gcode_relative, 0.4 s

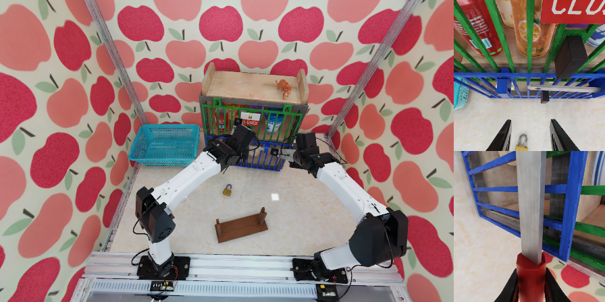R 424 -235 206, 71 -8 -70, 69 -12 72, 26. L 404 28 274, 76 -10 -65, -14 -99 -1, 40. Camera -94 55 867, 62 1 -78, 2 -100 0

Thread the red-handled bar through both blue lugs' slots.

T1 G91 G1 X3.5 Y10.7 Z-0.3 A0.0 B-0.2 C0.7 S0.0
T2 G91 G1 X0.5 Y0.6 Z0.6 A0.0 B0.0 C0.0 S39.8
